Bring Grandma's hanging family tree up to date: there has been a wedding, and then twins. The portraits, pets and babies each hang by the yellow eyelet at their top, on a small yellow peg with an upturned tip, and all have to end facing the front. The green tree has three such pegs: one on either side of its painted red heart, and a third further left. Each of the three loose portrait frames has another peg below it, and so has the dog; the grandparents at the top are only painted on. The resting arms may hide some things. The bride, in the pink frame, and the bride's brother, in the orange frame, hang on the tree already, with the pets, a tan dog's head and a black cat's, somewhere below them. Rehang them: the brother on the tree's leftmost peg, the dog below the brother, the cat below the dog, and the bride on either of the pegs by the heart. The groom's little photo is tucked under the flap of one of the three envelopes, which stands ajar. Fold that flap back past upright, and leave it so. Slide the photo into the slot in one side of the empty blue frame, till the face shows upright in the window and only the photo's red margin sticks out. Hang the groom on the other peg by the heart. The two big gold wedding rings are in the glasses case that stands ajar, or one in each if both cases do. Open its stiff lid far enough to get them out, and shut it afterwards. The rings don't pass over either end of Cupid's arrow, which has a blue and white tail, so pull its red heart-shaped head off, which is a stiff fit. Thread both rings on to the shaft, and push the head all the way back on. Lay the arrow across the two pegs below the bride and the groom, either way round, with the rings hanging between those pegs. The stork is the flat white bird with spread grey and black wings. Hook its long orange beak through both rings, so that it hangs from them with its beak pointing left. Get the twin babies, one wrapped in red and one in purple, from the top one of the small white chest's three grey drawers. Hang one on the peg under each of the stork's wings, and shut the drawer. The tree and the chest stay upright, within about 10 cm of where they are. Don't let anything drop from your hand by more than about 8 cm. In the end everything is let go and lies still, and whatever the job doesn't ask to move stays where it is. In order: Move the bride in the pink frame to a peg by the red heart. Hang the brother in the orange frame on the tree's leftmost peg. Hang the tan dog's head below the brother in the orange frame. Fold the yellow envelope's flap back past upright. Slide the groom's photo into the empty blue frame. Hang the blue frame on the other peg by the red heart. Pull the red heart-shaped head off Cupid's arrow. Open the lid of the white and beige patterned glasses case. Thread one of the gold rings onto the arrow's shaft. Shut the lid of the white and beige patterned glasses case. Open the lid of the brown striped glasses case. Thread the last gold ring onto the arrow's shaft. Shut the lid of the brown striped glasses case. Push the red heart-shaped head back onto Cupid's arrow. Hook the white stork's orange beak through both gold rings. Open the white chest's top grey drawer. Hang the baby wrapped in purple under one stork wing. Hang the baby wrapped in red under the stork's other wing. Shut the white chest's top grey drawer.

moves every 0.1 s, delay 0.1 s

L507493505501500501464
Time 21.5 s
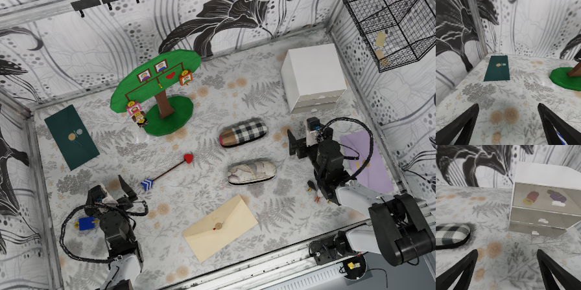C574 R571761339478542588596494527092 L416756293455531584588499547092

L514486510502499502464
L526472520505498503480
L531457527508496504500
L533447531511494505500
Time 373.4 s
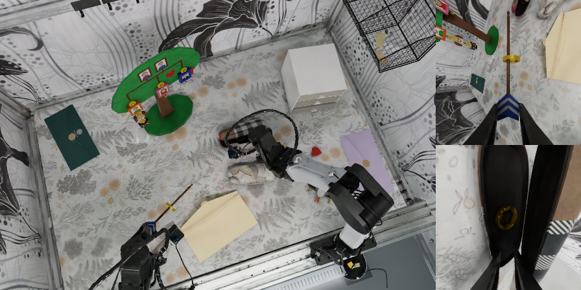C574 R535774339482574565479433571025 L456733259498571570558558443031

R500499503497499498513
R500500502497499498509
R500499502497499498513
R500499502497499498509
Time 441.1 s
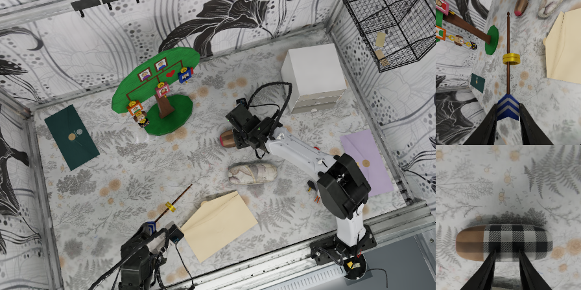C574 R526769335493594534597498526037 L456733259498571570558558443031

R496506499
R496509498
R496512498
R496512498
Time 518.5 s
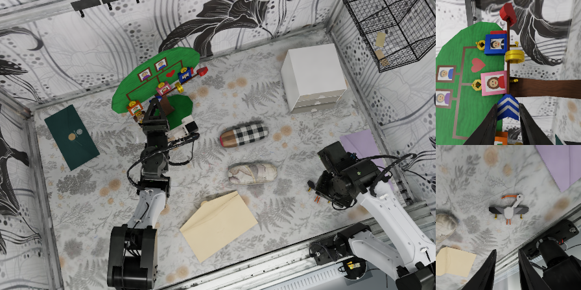C574 R582752283501600498586499449035 L459722347494492599497600508031

L494511501497497500490
L494511501496497500490
L493511501496497500490
L494511501496497500490
L494511501496497500490
L493511501496497500490
L493511501496497500490
L494511501496497500490
L494511501496497500490
L494511501496497500490
L494511501496497500490
L493511501496497500490
L494511501496497500490
L494510501497497500490
L494510501497497501490
L494510501497497501490
L494510501497497500490
L493508501496497500490
L493506501496497500490
L493505501496497500490
L492503501496497500490
L492502501496497500490
L491500502496497500490
L491502501496496500490
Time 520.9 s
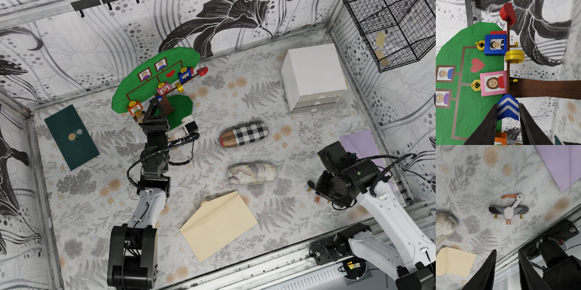C574 R582752283501600498586499449035 L459723347494492599497600508031

L491504501496496501490
L491506500496496501490
L491508500497496501490
L491510501497496501490
L491511501497496501490
L491511501497496501490
L491511500497496501490
L491511500497496501490
L491511500496496501490
L491511500496496501490
L491511501496496501490
L491511500496496501490
L491511500497496501490
L491509501496496501490
L491507501496496501490
L491505501496496500490
L491503501496496500490
L491502501496495500490
L491500501496495501490
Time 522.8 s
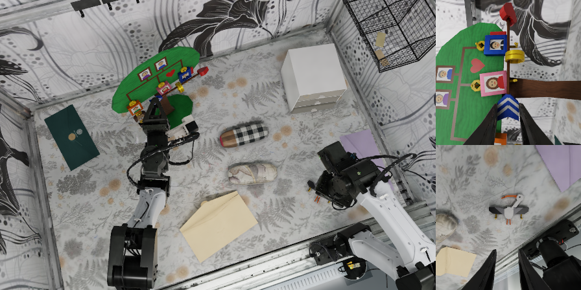C574 R582752283501600498586499449035 L459723347494492600497600508031

L491503500496495501490
L491504500497495500490
L490507500497495500490
L490508500497495501490
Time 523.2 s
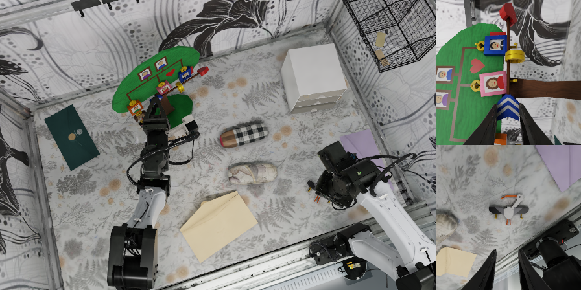C574 R582752283501600498586499449035 L459723347494493600497600507031

L490510500497495501490
L491512500497495500490
L491512500497495501490
L490512500497495500490
L490512500497495500490
L490512500497495501490
L490512500497495501490
L491512500497495501490
L490512500497495501490
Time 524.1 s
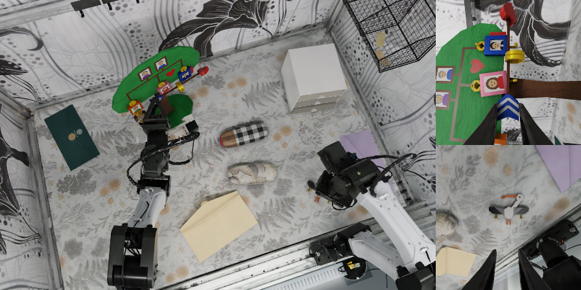C574 R582752283501600498586499449035 L459723347495492600497600507031

L490512500497495501490
L490510500496495500490
L490508500496495500490
L490506500496495500490
L490505500496495500490
L490503500496495500490
L490501500496494500490
L491502500496494500490
L490502500496494500490
L490504500496494500490
L490506500497494500490
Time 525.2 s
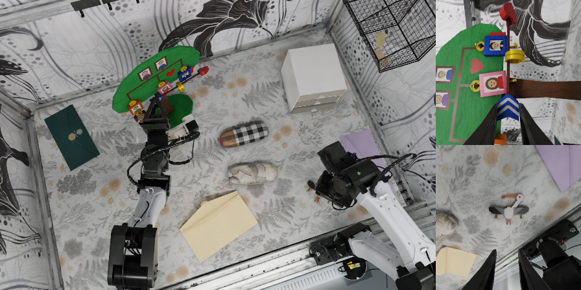C574 R582752283501600498586499449035 L459723348494493600497600507031

L490507500497494500490
L490509500497494500490
L490511500497494500490
L490512500497494500490
L490512500497494500490
L490512500497494500490
L490512500496494500490
L490512500496494500490
L490512500496495500490
L490512500496494500490
L490512500496495500490
L490512500496495500490
L492508499497495500490
L494504497497496500490
L496500496498496500490
L498497495498497500490
L501493493498497500490
L503488490499498500490
L508483486
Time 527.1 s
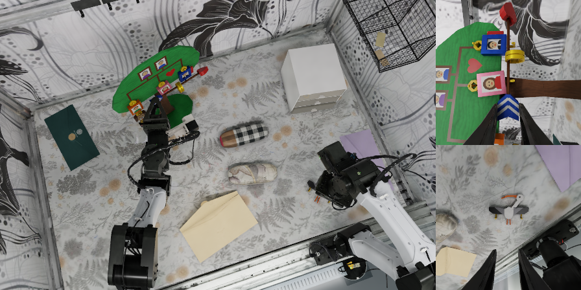C574 R582752283501600498586499449035 L458724348493494600497600505031

L514478482
L518482475
L522485471
L523487468502500501490
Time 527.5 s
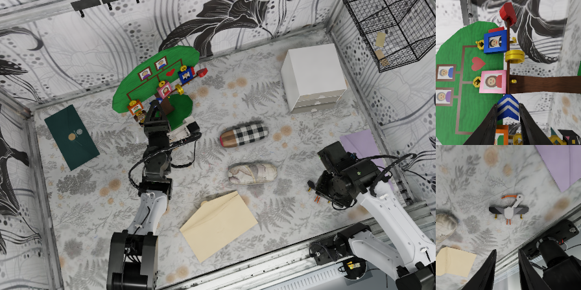C574 R582752283501600498586499449035 L460722344491496599497600503031

L522489467502498501490
L520491469502497501490
L516492471502497501490
L510490478503498501490
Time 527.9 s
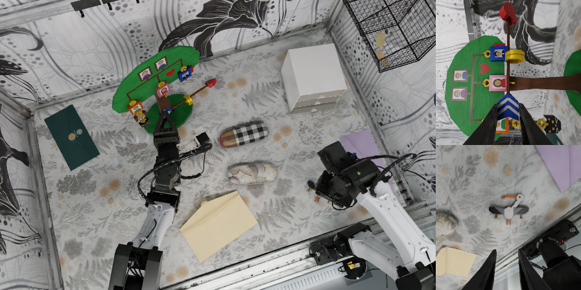C574 R582752283501600498586499449035 L466723336490498599497600501031

L502490488503499501490
L497489497504499501490
L498489498504500501490
L498490501504501501490
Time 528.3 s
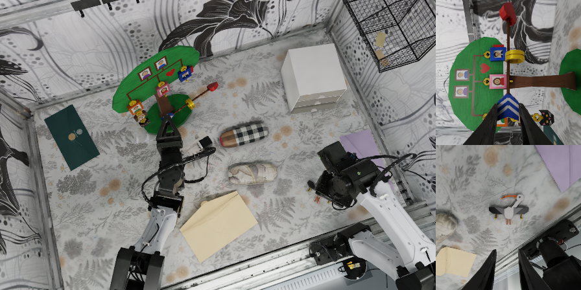C574 R582752283501600498586499449035 L467724334488499599497600501031

L497492503504501501490
L497493505504501501490
L500493504503502501490
L502493504503502501490
